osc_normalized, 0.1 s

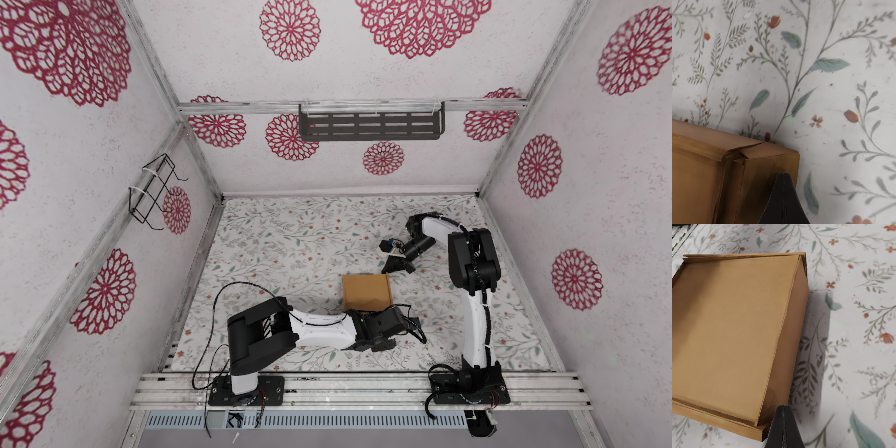R 349 -113 43, -31 72 -62, 95 24 -20, 0. L 160 -98 31, 36 -43 -83, -93 -18 -31, 0. Camera -126 41 891, 63 1 -78, -1 -100 -2

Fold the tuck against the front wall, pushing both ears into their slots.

[0.000, 0.000, 0.000, 0.000, 0.000, 0.000, 1.00, -0.004, -0.007, 0.010, 0.000, 0.000, 0.000, 1.00]
